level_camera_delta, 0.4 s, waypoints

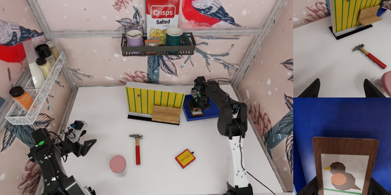R 304 863 634, -1 99 12, 99 0 16, 76. L -267 702 366, 55 51 67, 78 -1 -63, 72. Camera 888, -1 76 65, 100 1 0

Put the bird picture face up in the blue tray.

R500500502501500500486 L500500500500500500501
